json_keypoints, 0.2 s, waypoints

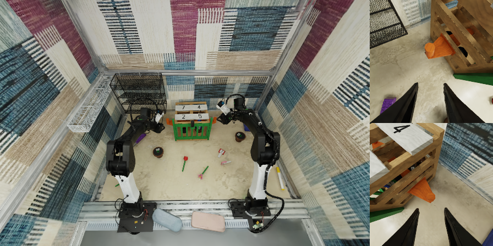R 539 -207 147, 52 48 -70, 70 -72 2, 47. L 485 215 123, 52 -37 -77, -53 -85 5, 47. Camera -124 30 897, 64 1 -77, -1 -100 -2
{"right": {"points": [475.9, -265.3, 231.6, 515.1, -183.3, 146.4, 561.9, -231.3, 148.1]}, "left": {"points": [423.1, 258.6, 215.3, 467.8, 186.1, 124.3, 503.0, 243.0, 121.0]}}

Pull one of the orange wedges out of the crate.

{"right": {"points": [477.5, -266.4, 216.6, 513.4, -183.2, 131.3, 560.5, -230.0, 131.3]}, "left": {"points": [451.2, 260.9, 227.0, 490.9, 179.4, 141.8, 534.8, 228.9, 140.5]}}
